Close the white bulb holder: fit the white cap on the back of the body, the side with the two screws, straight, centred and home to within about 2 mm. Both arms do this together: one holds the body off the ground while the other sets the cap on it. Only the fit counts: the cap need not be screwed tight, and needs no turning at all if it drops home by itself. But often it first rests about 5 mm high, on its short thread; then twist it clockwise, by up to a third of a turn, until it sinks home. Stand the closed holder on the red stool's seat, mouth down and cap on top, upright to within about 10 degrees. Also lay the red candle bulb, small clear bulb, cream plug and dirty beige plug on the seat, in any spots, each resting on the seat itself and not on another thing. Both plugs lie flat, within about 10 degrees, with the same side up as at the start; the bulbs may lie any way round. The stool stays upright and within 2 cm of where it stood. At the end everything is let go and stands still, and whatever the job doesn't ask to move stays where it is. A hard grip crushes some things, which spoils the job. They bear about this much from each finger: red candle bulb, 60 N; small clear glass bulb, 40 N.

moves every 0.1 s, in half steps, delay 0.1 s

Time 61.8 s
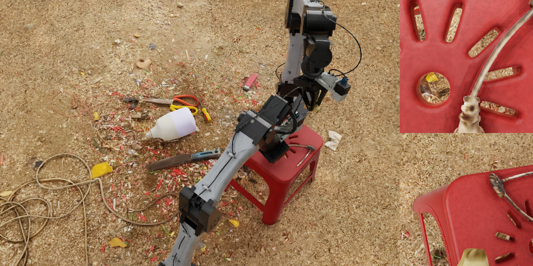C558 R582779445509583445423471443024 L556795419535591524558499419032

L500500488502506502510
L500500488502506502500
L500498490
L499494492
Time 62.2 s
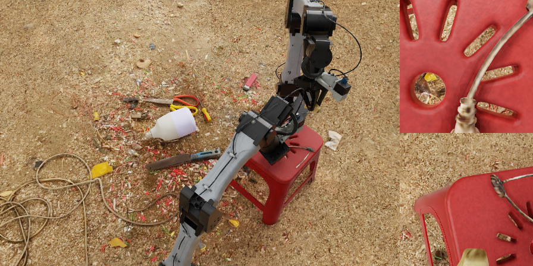C558 R582779445510583445423471443024 L556796419534591523557499418044

L497492493
L497492495
L498492498
L500494500
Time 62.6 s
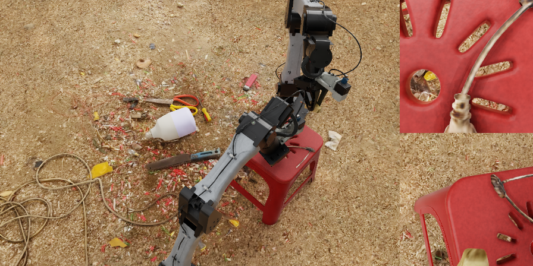C558 R582779445510583445423471443024 L556796418534591523556500417044

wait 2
L496488497502500498500
L493478495505500495500
R495504495505506497490 L483454493510498491500
R488510488507512495490 L471436491512496488500
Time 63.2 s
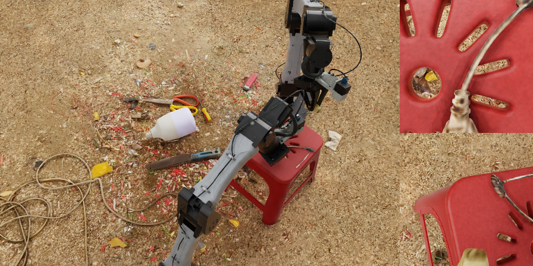C558 R582779445510583445423471443024 L555794417536590524556500417044

R476524474516528489490 L448438509508480487500
R464536463525544482490 L427444526504466487500
R454546460532554479490 L395468555496444487500
R452552459534558479490 L381486569490428488500
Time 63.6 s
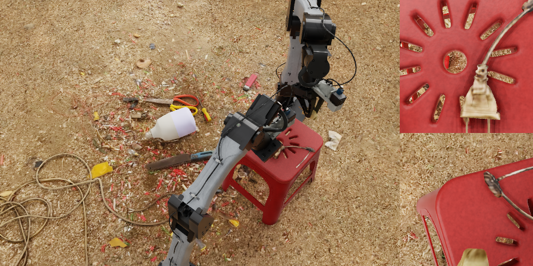C558 R579783440508587452415481451024 L548784419539586533563501422044

R461550467531546485490 L372510571486420489500
R468546474528536491490 L370534569479416492500
R476538486523524496490 L369554567476414496500
R481532491516516499490 L369564567476414498500
